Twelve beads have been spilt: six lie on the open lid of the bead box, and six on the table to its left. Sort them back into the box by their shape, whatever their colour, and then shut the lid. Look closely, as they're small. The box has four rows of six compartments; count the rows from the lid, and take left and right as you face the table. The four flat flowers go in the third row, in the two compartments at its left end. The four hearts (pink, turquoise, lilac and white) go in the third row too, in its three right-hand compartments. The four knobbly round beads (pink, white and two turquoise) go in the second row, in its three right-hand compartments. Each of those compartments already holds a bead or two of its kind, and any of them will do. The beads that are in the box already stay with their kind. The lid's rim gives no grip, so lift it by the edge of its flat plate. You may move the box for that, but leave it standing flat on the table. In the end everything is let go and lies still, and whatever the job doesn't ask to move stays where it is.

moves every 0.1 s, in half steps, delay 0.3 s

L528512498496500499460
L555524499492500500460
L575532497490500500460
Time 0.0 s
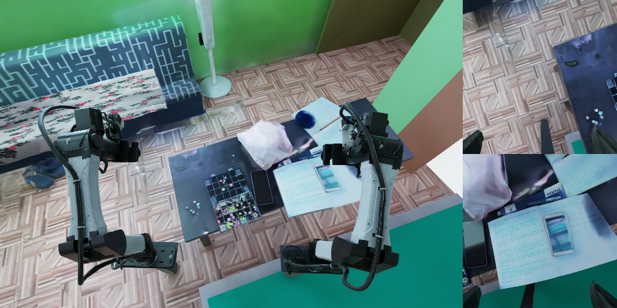C558 R585677352501588547600500498092 L408678358502588547600498499092

L575532497492494500470
L569530498494490501482
L569530498494488501500
L569532500494488499500
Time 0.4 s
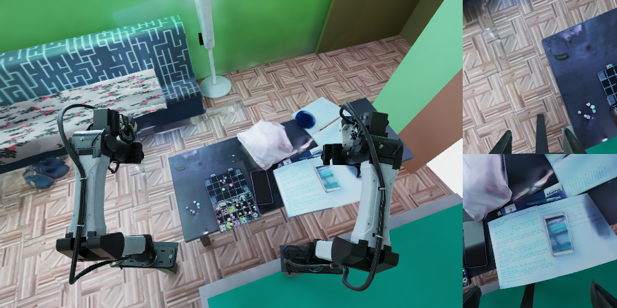C558 R585677352501588547600500498092 L420683358505591540600498494027

L570536504494488499500
L570540504492488500500
L570542502492490502500
L570542502494490501500
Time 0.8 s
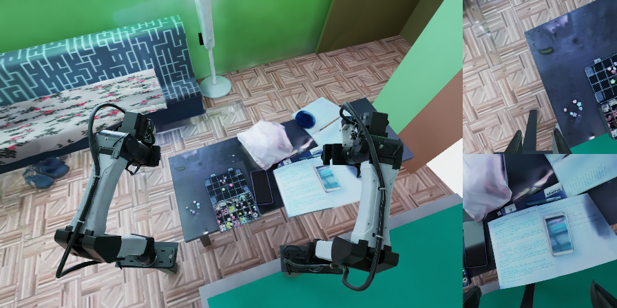C558 R585677352501588547600500498092 L431687357504593537600498494024

L570542502494490501500
L569544500494490499500
L569544500494490499500
L569548500492492500500
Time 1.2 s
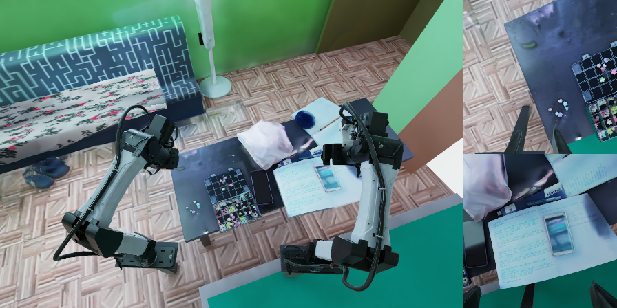C558 R585677352501588547600500498092 L444694357503595531600498495024

L571548500492492500500
L571550500492492502500
L569552500494494499500
L567554501494494499500
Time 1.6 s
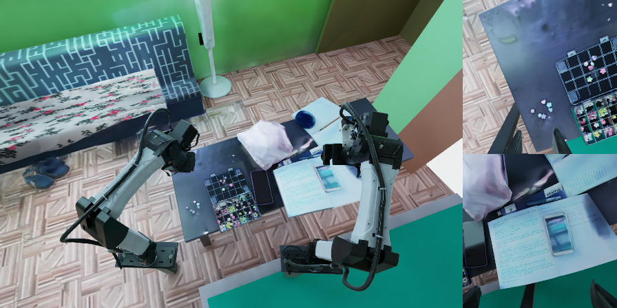C558 R585677352501588547600500498092 L458703357503597526600498496024

L565554499494494499500
L566560495490496500500
L566564495490496500500
L560558496491496498500
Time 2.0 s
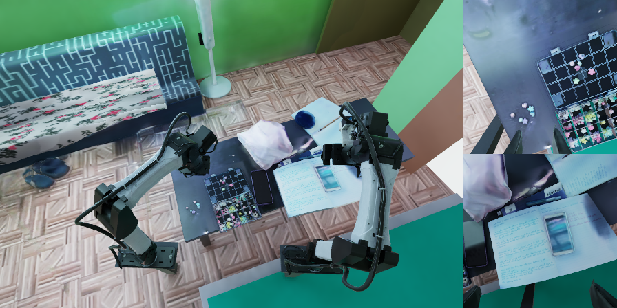C558 R585677352501588547600500498092 L468711357503597522600498497024

L558558496489496496500
L558560494487498497500
L554560495485498495500
L551554498486498493500
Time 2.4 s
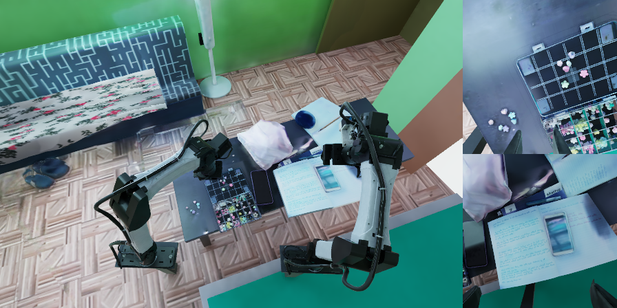C558 R585677352501588547600500498092 L477722357500599517600500498024

L545540501488498492500
L541532502488500492500
L537526503490500492500
L536520505494500491500
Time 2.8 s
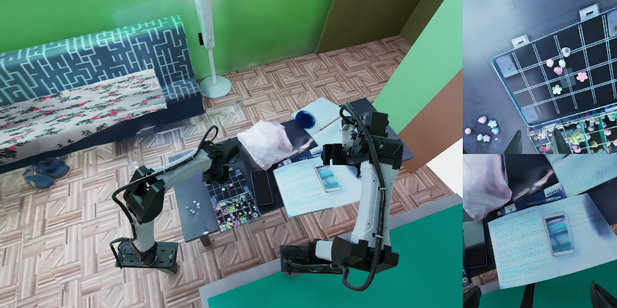C558 R585677352501588547600500498092 L482734356499600507600501500024

L532514506498500490500
L528512507502500491500
L524506505503500493500
L516510501
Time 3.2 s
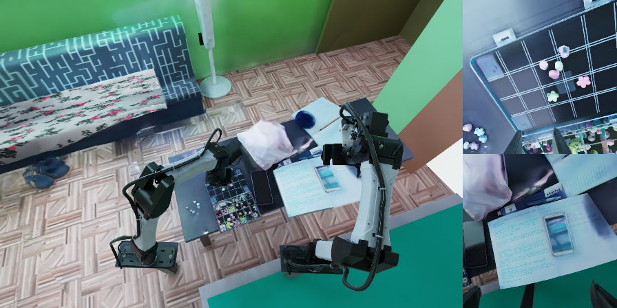C558 R585677352501588547600500498092 L484740355499600502600501500024

L514516497
L513518495
L511522494
L508524490
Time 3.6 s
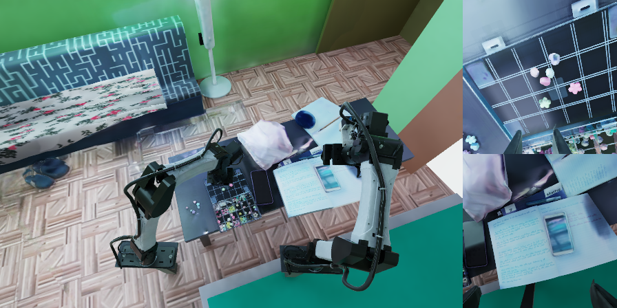C558 R585677352501588547600500498092 L486740357501600504600499500024

L508524490
L508518490
L508514490
L507512493
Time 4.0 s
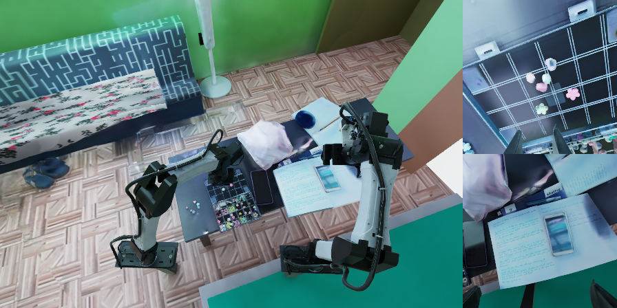C558 R585677352501588547600500498092 L487742357502600504600498500024

L507510493
L507510493
L509510492
L507508493
L505506493
L502502498
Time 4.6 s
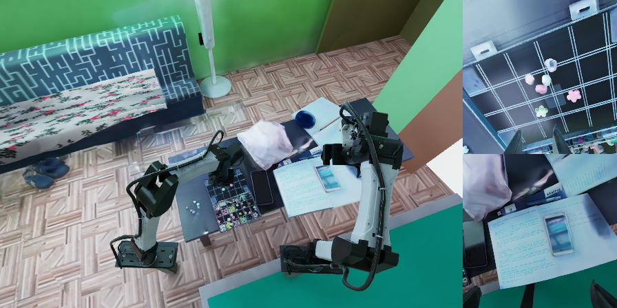C558 R585677352501588547600500498092 L487744357502600504600498500024

hold
hold
hold
L499508504
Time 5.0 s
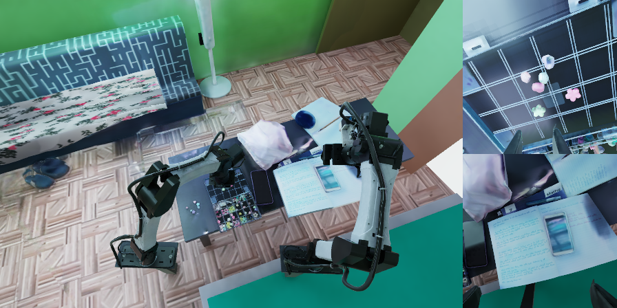C558 R585677352501588547600500498092 L488744356502600503600498500024

L497516507498500500500
L497524505
L495526503495500503500
L493516504
L495512505
L495510507498500502500
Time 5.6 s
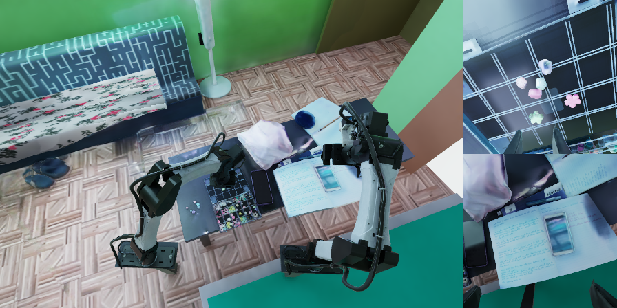C558 R585677352501588547600500498092 L488747356502600502600498500024

L495510507
L495512507
L498512509
L496508509500500502500
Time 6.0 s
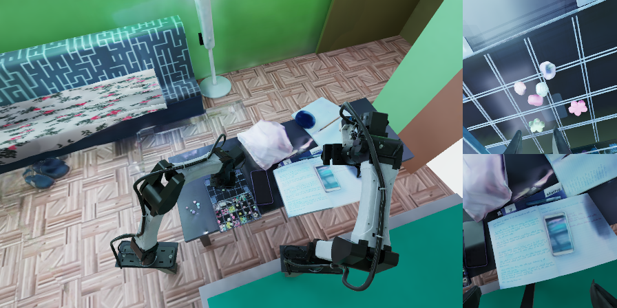C558 R585677352501588547600500498092 L488750356500600500600500500024

L493506506
L493504506
L493504506
L493504506
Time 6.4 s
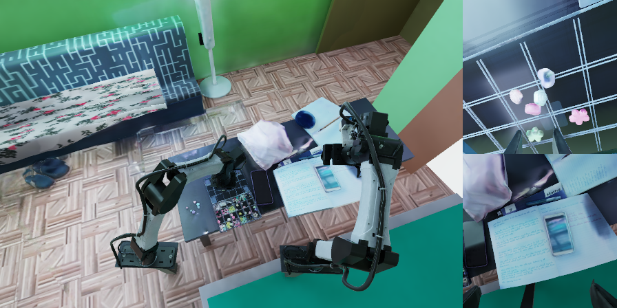C558 R585677352501588547600500498092 L488751356500600500600500500024

L493504506
L495504505
L499504504
L498504502
L498504502
L496504503
L496504501
L496504501
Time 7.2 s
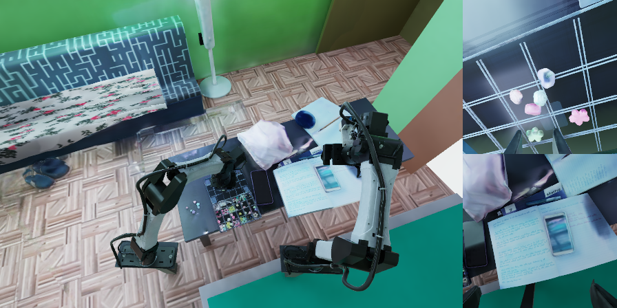C558 R585677352501588547600500498092 L488751356500600500600500500024

L496502501
L496502501
L496502501
L496502501
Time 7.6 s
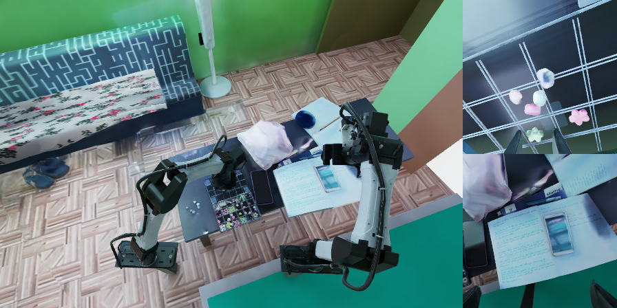C558 R585677352501588547600500498092 L488751356500600500600500499024

L496504501500498500484
L496502501500498500484
L494502501500498502493
L494502499500498502495
L494502501500498502495
L494502501500498502495
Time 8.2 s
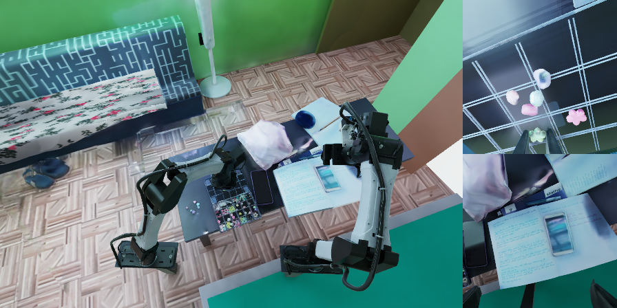C558 R585677352501588547600500498092 L489751356501600500600499499013

L499472506507500494490
L504442511512498489490
L506426499512498489490
L509412486510500490490
L520410459510500488490
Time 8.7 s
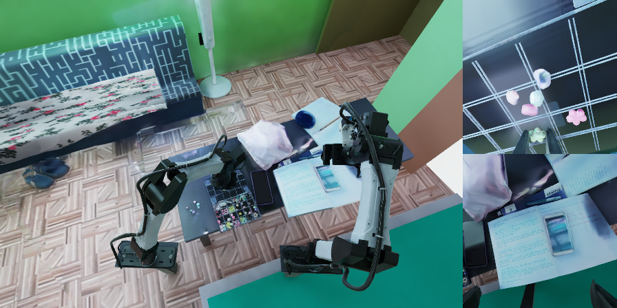C558 R585677352501588547600500498092 L489751356501600500600499499013

L528418437512500487490
L530432429510502488490
L531442420508500488490
L526448419506498491490
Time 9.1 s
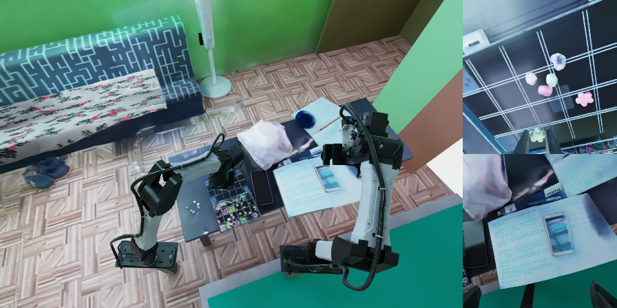C558 R585677352501588547600500498092 L487746352499600501600501500013

L526452419506498491490
L528454425506498489490
L524460436504496489490
L521462445504496489490
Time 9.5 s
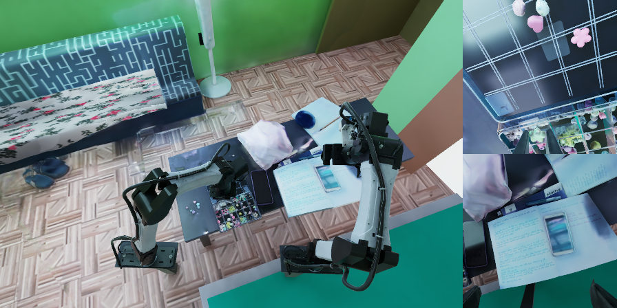C558 R585677352501588547600500498092 L488744341498600500600502499013

L523464452504498489490
L524464456504498489490
L523466465503498487490
L520468467503500487490
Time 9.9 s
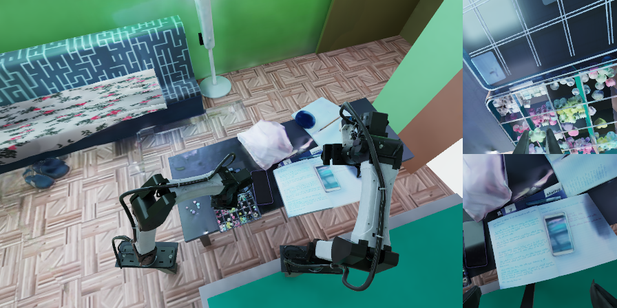C558 R585677352501588547600500498092 L489745331495600499600505499013

L520466476503500487490
L523466481503500487490
L523470485503500485490
L523474485503502485490
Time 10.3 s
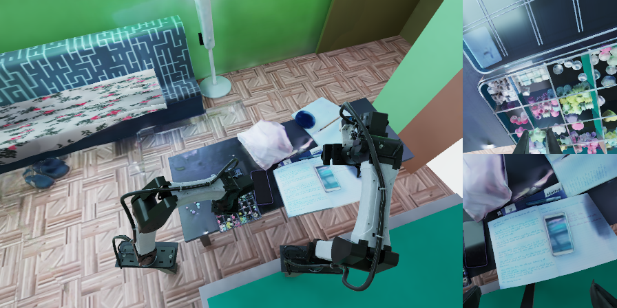C558 R585677352501588547600500498092 L489746327493600498600507500013

L523478485503502485490
L523478485503502485490
L523480485503502485490
L523478485503502487490
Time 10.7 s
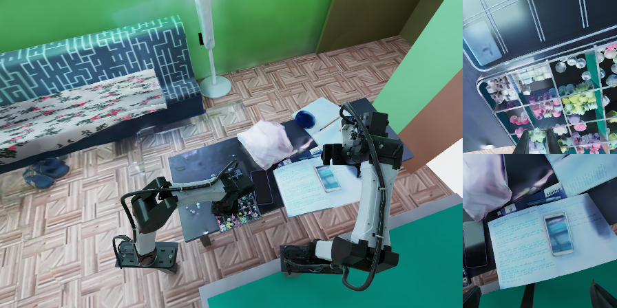C558 R585677352501588547600500498092 L489747327493600498600507501013

L523478485503502487490
L523478485502502487490
L523478485502504487490
L523478485502504487490
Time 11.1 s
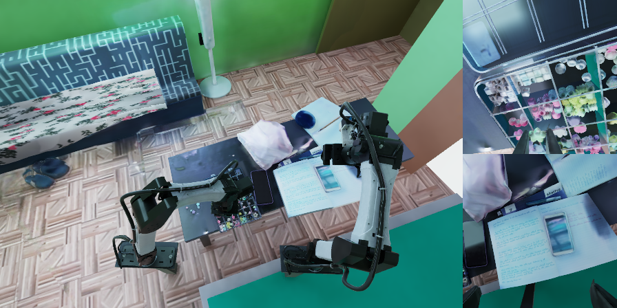C558 R585677352501588547600500498092 L489747327494600499600506501013

L523478485502504487490
L520478486502502489490
L513478491500500492490
L510480498500500492490
L506486501
L502494502
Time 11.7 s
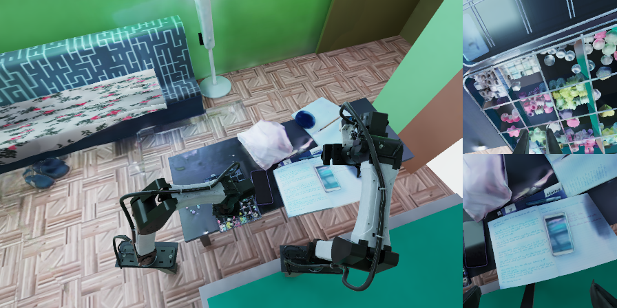C558 R585677352501588547600500498092 L491747325496600500600504499013

hold
hold
hold
L500498502502500500514
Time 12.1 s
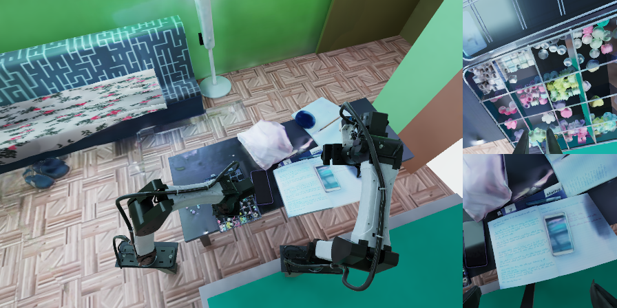C558 R585677352501588547600500498092 L491745325499600500600501500013

L500498502502500500508
L500500502500500500505
hold
hold
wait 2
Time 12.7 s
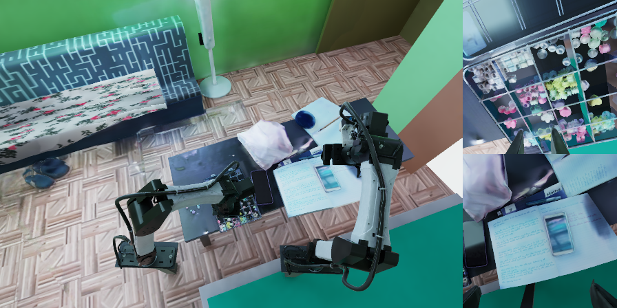C558 R585677352501588547600500498092 L492744325499600500600501500021

L509494506502500498500
L518486511503500495500
L517468521503500495500
L515450532503500495500
L509452555
L504460579
L501472587
L498490588
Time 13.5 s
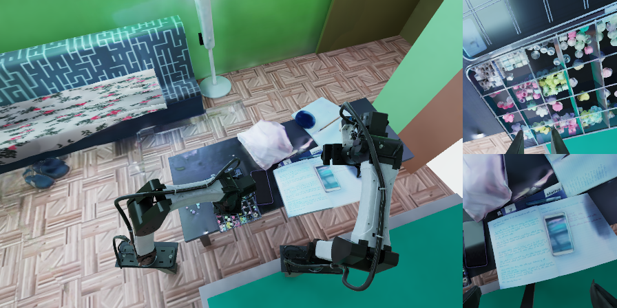C558 R585677352501588547600500498092 L493740327501600501600499500021

L496506589499506504500
L494510591499506504500
L494512593498506502500
L494516593498506502500
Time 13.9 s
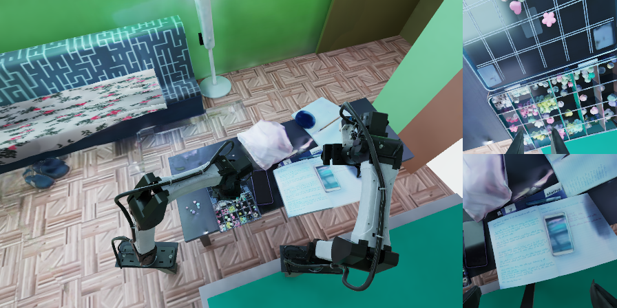C558 R585677352501588547600500498092 L493734343503600503600496502021

L496516568498506502500
L496522560497508505500
L496524560497508505500
L495530564498506502500
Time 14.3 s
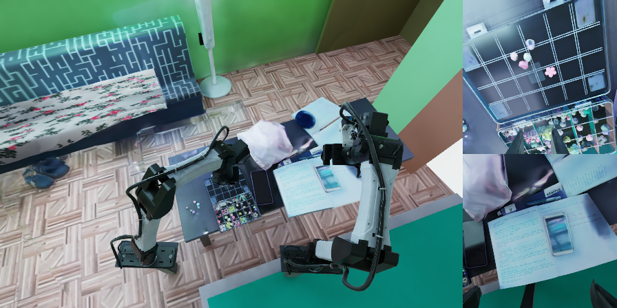C558 R585677352501588547600500498092 L492735357504600503600496503021

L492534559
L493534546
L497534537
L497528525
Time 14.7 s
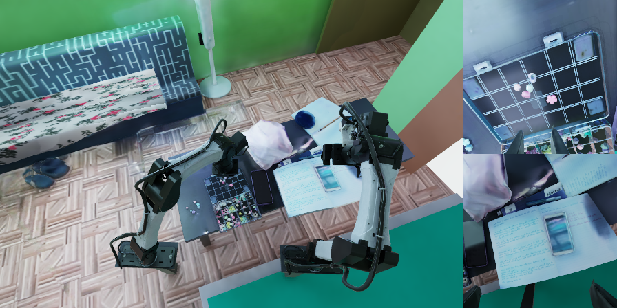C558 R585677352501588547600500498092 L491736364503600503600497501021

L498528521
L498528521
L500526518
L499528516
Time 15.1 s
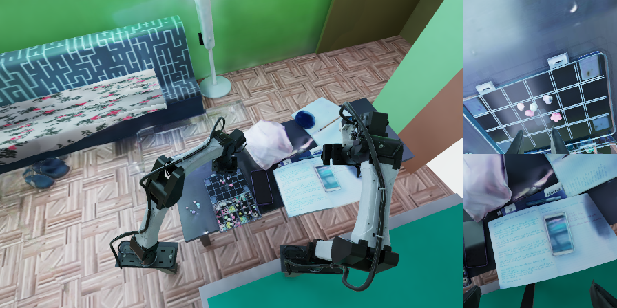C558 R585677352501588547600500498092 L490740368502600502600498500021

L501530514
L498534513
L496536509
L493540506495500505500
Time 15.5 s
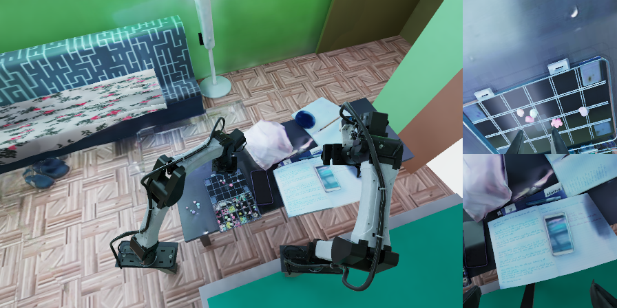C558 R585677352501588547600500498092 L491741370503600503600497500021

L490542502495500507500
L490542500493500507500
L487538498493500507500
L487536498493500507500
